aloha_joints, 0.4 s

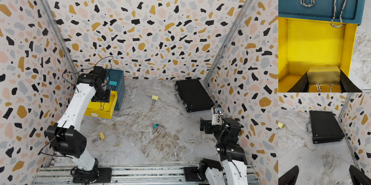R joints -13 27 32 -32 -4 -12, 233 -347 210, 88 -14 -46, -7 -98 16, 89. L joints -11 93 100 -79 -5 -6, 341 262 245, 33 1 -95, -5 -100 -3, 49. Camera -147 76 874, 66 -3 -75, -1 -100 3
[-0.186, 1.621, 1.744, -1.378, -0.083, -0.112, 0.54, -0.224, 0.479, 0.558, -0.567, -0.069, -0.205, 1.00]

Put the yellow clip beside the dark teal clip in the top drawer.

[-0.060, 1.653, 1.843, -1.341, 0.029, 0.112, 0.06, -0.224, 0.479, 0.558, -0.567, -0.069, -0.205, 1.00]
